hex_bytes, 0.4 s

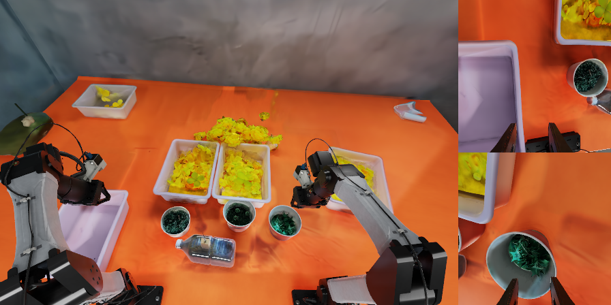R 263 679 360, -22 96 16, 97 20 14, 33. L -378 589 326, 18 93 31, 98 -16 -9, 33. Camera 834, 2 75 66, 100 -3 0

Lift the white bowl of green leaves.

73A907809810767841A7A800800800800800800A6B
